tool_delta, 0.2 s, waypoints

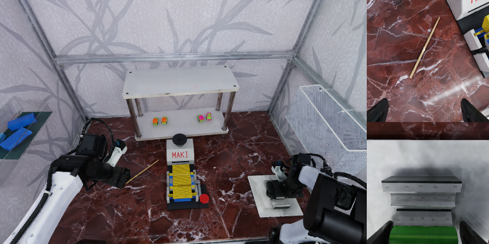R 409 808 348, -1 99 16, 100 1 4, 77. L -247 645 355, 17 89 42, 93 -1 -37, 87. Camera 828, 0 72 70, 100 0 0

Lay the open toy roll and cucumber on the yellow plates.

R501499500500500501477 L500500500500500500501
